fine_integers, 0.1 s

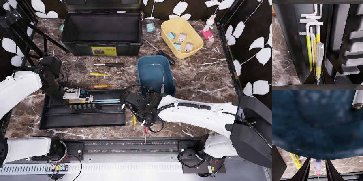R 146 -73 26, 13 -3 -99, -12 -99 1, 36. L 216 298 34, -3 -1 -100, -100 -4 3, 14. Camera 0 0 700, 38 -3 -93, -1 -100 3
14588,-7286,2554,31117,-1832,2063,3620,21634,29829,3424,22501,-21579,-263,1380

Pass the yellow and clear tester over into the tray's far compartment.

14423,-7477,1386,31206,-1836,2096,3710,22211,29821,2838,22620,-21697,87,0
